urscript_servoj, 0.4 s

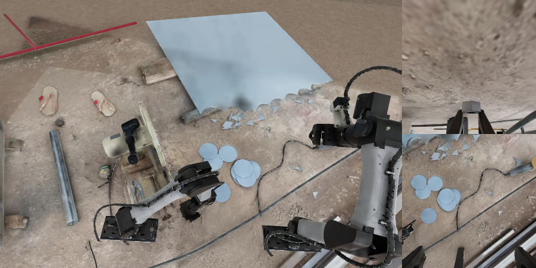R joints -13 77 98 -83 -5 -11, 277 -359 617, 48 -2 -88, -2 -100 1, 93. L joints -60 161 67 -20 4 -6, 100 119 45, -26 32 -91, -79 -61 1, 17. Camera -111 44 1224, 52 1 -85, 5 -100 2
servoj([-0.2243, 1.3359, 1.7078, -1.4456, -0.0874, -0.1865]) # right
rq_move(0) # right
servoj([-1.0418, 2.8068, 1.1718, -0.3517, 0.0630, -0.1114]) # left
rq_move(208) # left

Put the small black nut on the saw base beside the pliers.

servoj([-0.9077, 2.5558, 0.8940, -0.1980, 0.1410, -0.2880]) # left
rq_move(255) # left
